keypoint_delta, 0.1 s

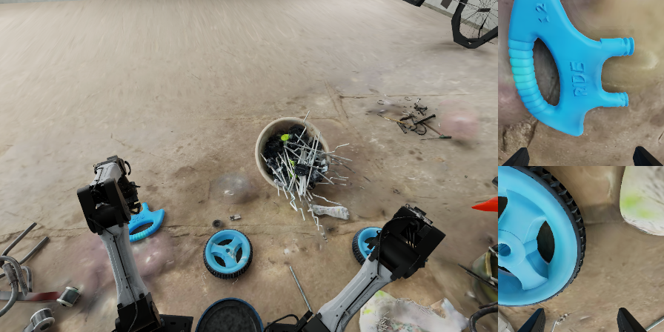R 480 872 338, -4 100 -4, -55 -5 -83, 60. L -488 874 558, -1 100 2, -46 -2 89, 84. Camera 1009, 0 75 67, 100 0 0

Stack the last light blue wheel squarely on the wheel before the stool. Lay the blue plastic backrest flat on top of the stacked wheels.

R512503500514496508499503507 L487508494498504495510497491
